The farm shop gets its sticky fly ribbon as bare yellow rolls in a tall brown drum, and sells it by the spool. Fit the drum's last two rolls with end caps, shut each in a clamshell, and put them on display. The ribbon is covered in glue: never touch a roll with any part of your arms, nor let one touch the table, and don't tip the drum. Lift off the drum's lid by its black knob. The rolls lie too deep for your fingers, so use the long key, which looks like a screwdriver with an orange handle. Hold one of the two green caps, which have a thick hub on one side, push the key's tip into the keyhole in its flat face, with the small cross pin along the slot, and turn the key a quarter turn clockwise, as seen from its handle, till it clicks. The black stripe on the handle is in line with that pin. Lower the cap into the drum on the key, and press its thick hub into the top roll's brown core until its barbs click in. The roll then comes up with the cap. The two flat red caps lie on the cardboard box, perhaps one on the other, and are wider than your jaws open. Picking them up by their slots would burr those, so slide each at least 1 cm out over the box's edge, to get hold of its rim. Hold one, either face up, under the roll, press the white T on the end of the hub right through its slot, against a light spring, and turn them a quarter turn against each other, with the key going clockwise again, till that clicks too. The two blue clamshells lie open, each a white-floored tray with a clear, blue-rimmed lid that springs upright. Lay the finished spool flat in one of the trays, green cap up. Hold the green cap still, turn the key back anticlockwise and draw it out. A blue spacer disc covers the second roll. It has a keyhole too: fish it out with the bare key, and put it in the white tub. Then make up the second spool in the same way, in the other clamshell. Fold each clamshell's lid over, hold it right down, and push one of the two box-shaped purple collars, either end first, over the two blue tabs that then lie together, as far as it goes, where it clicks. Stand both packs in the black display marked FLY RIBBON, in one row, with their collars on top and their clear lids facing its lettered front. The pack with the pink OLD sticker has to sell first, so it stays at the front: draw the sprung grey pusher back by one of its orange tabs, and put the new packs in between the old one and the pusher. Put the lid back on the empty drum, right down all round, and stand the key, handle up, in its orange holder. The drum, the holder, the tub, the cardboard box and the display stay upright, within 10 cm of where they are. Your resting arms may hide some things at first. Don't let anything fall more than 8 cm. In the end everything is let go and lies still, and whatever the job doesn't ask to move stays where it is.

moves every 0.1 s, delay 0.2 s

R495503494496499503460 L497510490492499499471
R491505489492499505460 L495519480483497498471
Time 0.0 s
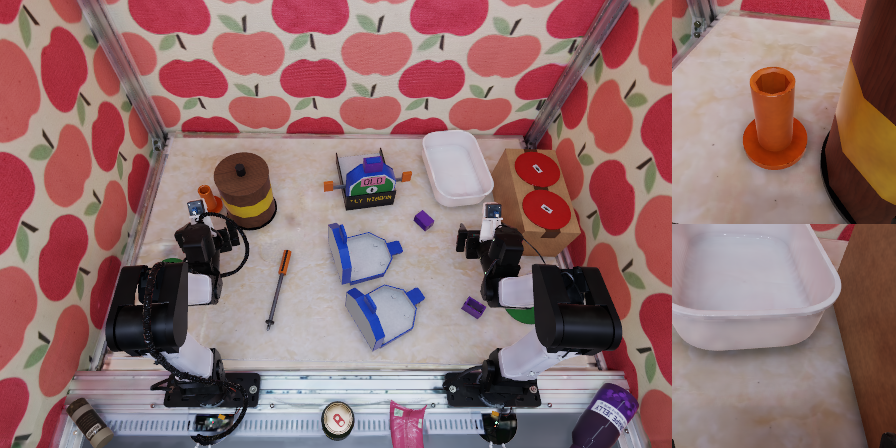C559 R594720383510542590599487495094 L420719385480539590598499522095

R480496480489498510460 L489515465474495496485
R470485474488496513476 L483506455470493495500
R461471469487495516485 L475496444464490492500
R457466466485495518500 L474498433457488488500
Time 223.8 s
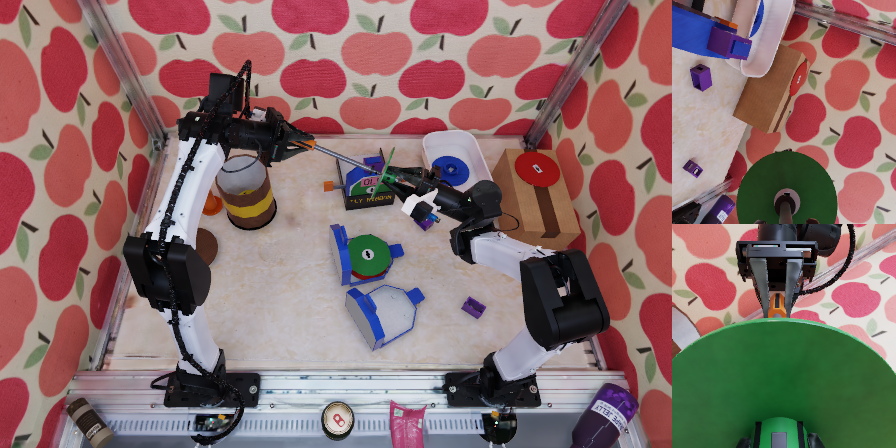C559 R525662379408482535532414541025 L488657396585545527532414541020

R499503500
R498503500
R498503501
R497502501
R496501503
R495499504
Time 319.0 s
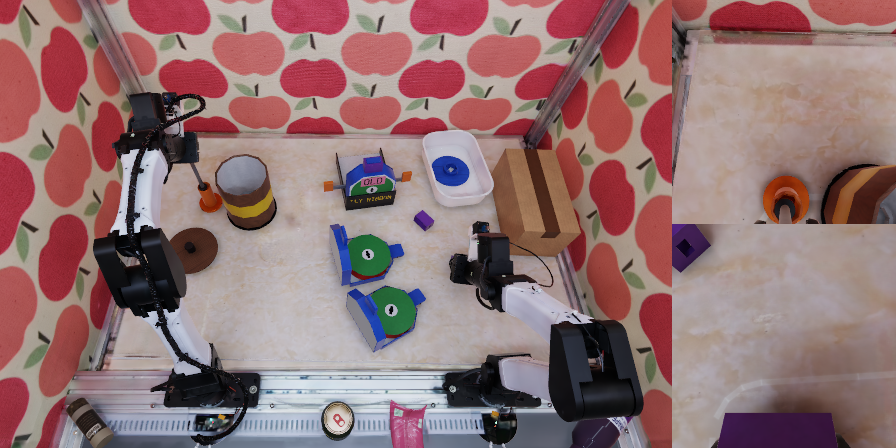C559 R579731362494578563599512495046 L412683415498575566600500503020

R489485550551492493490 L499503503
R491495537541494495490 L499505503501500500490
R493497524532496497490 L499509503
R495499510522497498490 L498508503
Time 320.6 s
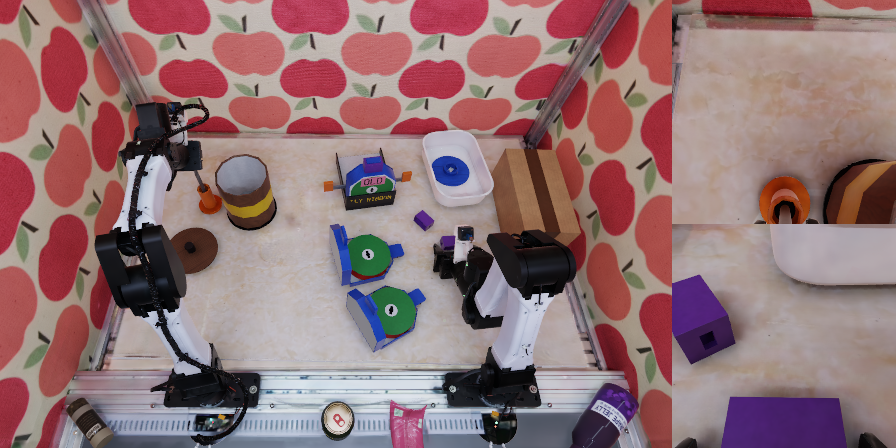C559 R576737378492542590600500509074 L412690414498576565600500503020

R500499501500500501500 L499491502
R500498499498500501500 L499491502
R500498497495500500500 L500491502
R501490493492500500500 L500492502
R501483491489500499500 L500493501
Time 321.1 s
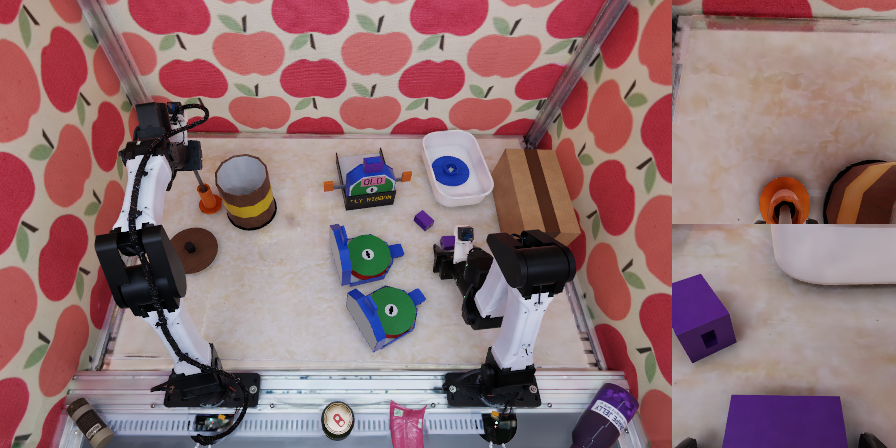C559 R576737377491543590600500510074 L412690414498576565600500503020

R502479487481500499500 L500495501
R502484482471500498500 L500498501
R503492478462500497500
R504502470454501496500
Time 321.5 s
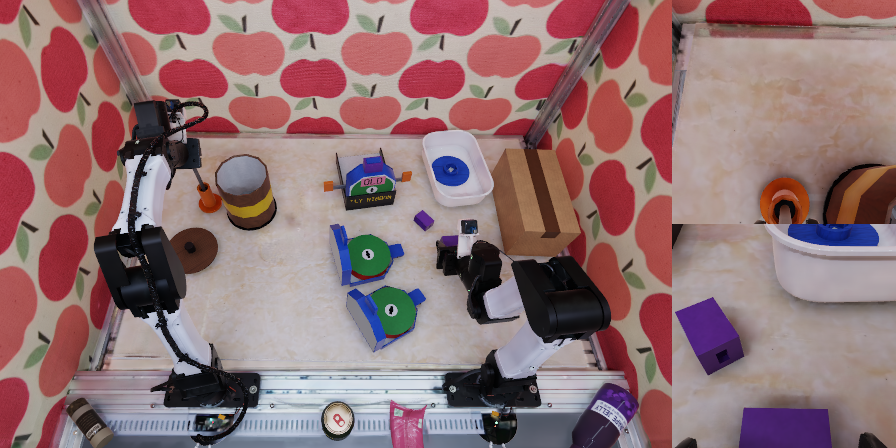C559 R576727376491548588600500510074 L412688415498575566600500503020

R506508463449501495500
R506503460449501495500
R506495465457501496500
R505494470463501497500
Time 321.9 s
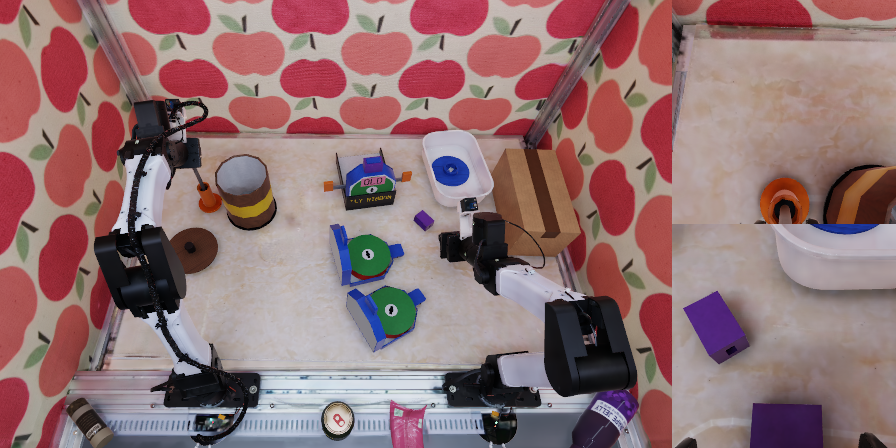C559 R576720376493572569599500510074 L412688415498575567600500503020

R505500476472501498500
R504498485481501499500
R503497489489501499500
R502495493493501500500
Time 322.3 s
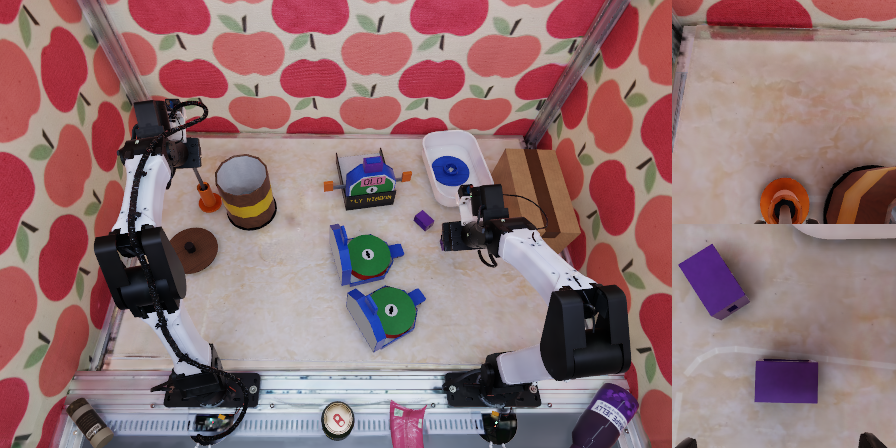C559 R576717372495589545599500510074 L412687415497574567600500503020

R503495495496501500500
R503495497
R503494499
R502494499
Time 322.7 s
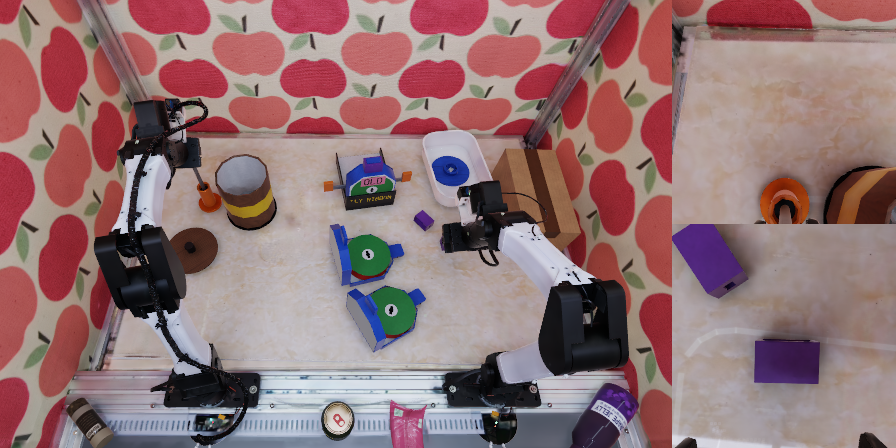C559 R576717370496592539599500510074 L412687415497574567600500503020

R501494500
R501496499
R501498499
hold
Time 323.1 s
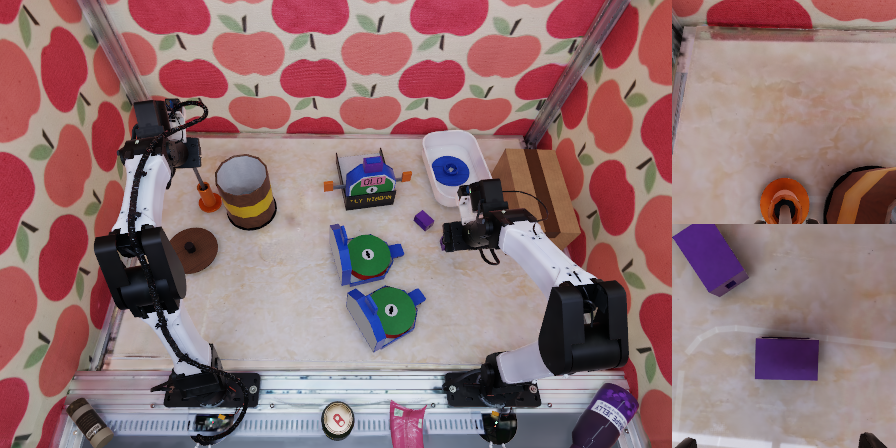C559 R576716370496592538599500510074 L412687415497574567600500503020

hold
R501499501
R501499501
R501499501
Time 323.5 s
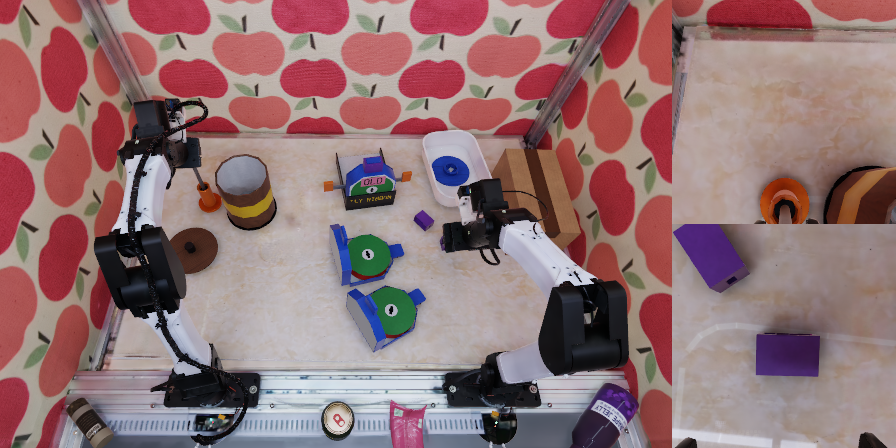C559 R577716370496593537599500510074 L412687415497574567600500503020

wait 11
R500502502498500500500 L500502500
R500506503496501500500 L499503501
R501513509491501499500 L499506502
R501523513486502499500 L499511503501500500490
R502532518482502498500 L499517503
R502536519480502498500 L499524502
R501533514485502499500 L500524500
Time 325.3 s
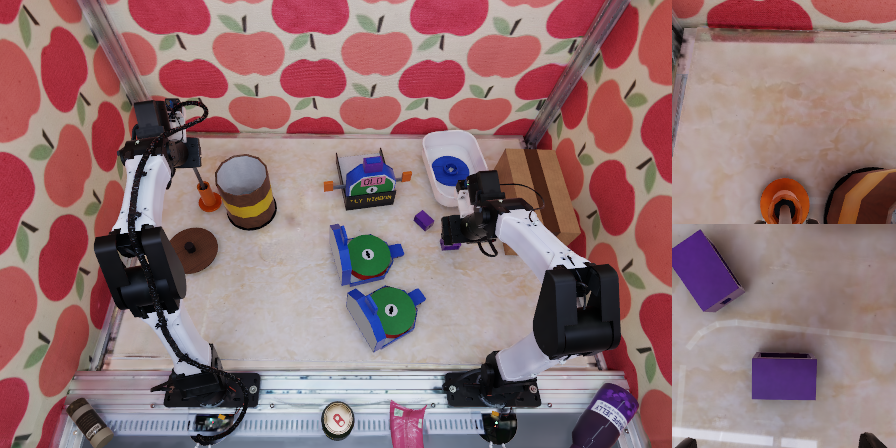C559 R577718375497594533600500509074 L412688415497574567600500503020

R501529507491502499500 L500523499499500500490
R501527496494501499500 L500516498
R501527496496501500500 L500511497498500500490
R501531493495501499500 L500509497
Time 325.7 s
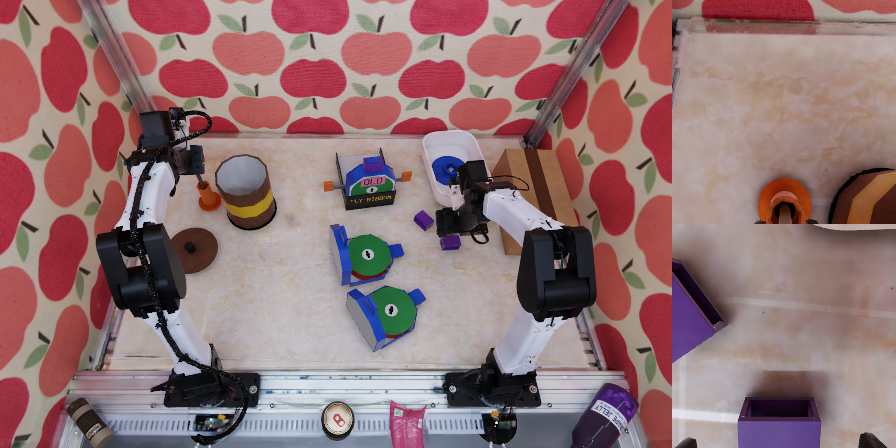C559 R577726382498597523600500508074 L412694415497574568600500503020

R501534489494501499500 L500508497
R501530488493501499500 L500508497498500500533
R501524489494501499500 L500508497497500499533
R501519490494501499500 L501509496497500499527
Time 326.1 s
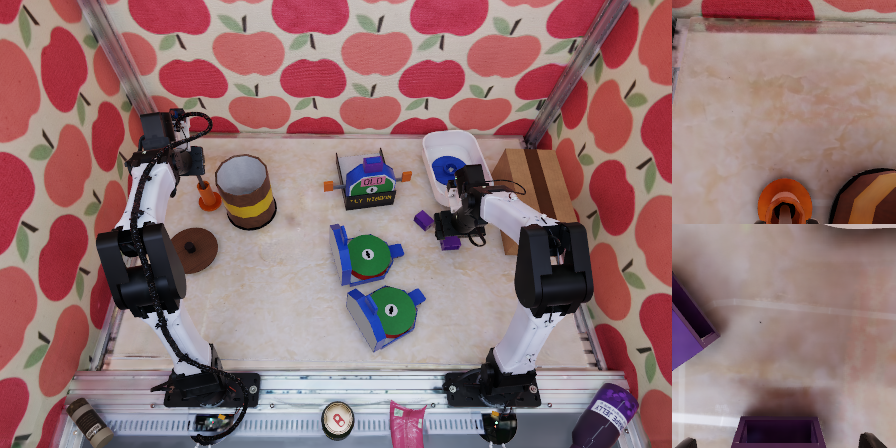C559 R577731382498597523600500508074 L412695415497574568600500503022

R501517488494501499500 L501510494496500499500
R501517488494501499500 L501506490495500499500
R501517487493501499500 L501500486495500499500
R501517487493501499500 L500489473496499499500
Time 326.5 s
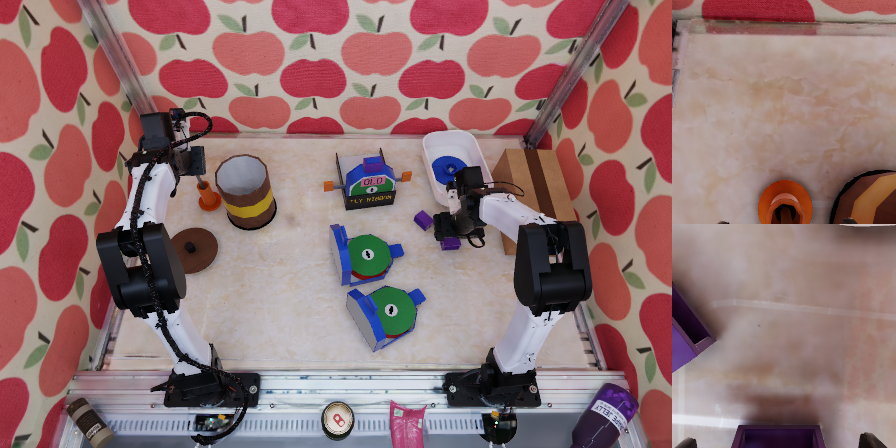C559 R577732383498597523600500508074 L412695416497573568600501503051

R501517487493501499500 L499478462498497500500
R501515488494501499500 L497480450500494500500
R501509492496500499500 L493487446502491500500
R500503496 L489512441500488500507
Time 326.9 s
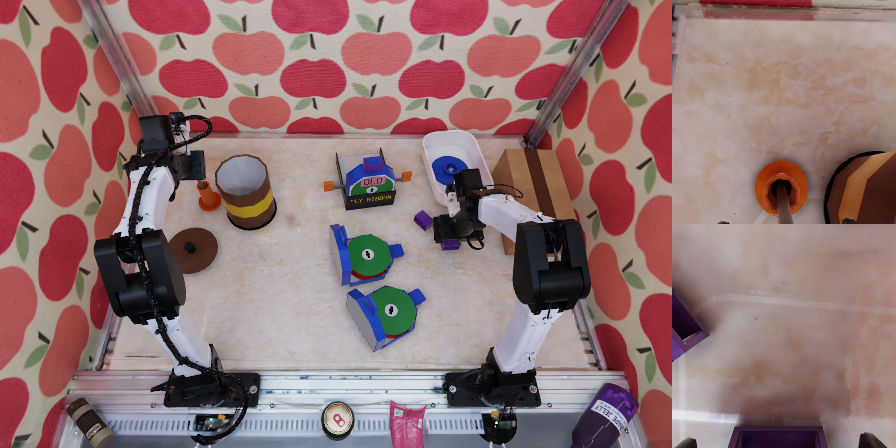C559 R577735381498598520600501508074 L413693409497575566600500504051

R500500498 L487530441500485499507
L487539440499485499500
L486538442501484500500
L486530449502486500500
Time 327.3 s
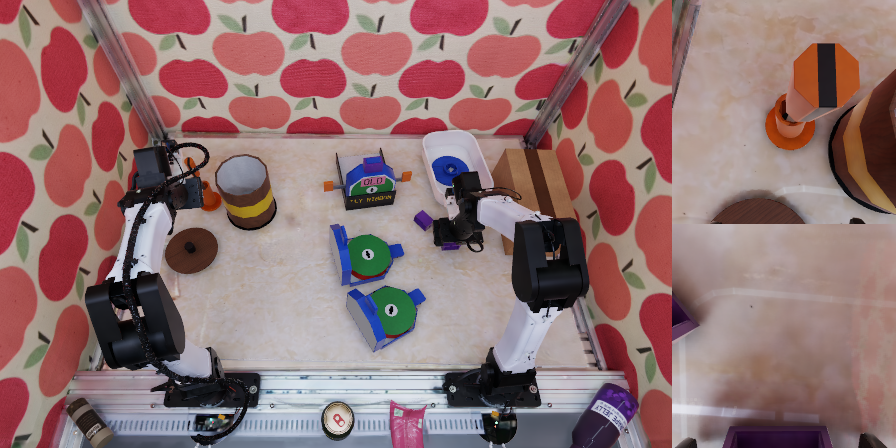C559 R577737380498598519600501507074 L412697389491576565599500513058

L488526455502487500500
L490518468502490500500
L493514476501493500500
L495507488500495500500
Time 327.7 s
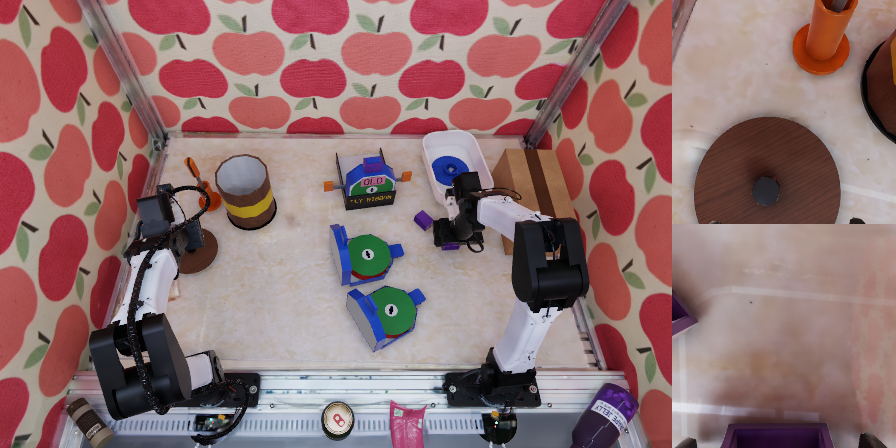C559 R577737379498598518600501507074 L410709371484577562597500525058

L495503494500496500500
L496501498
L496501497
L497502497
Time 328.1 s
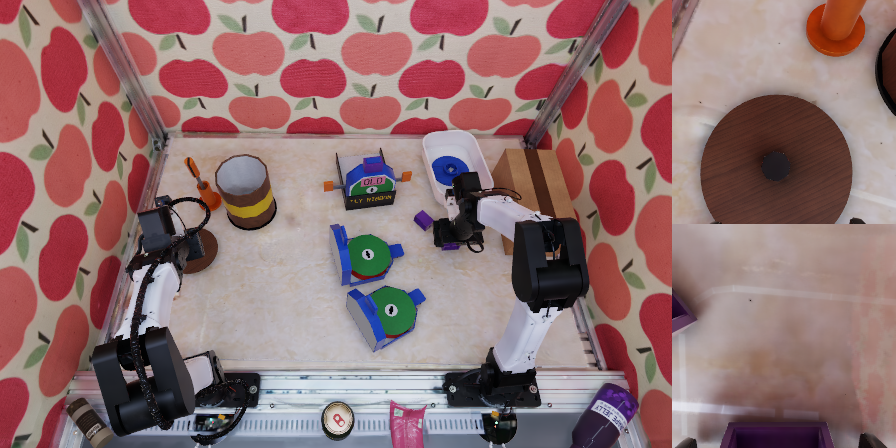C559 R577737379498598518600501507074 L410712367482576562596500528058

L497502497
L497502497
L498502497
L499502497
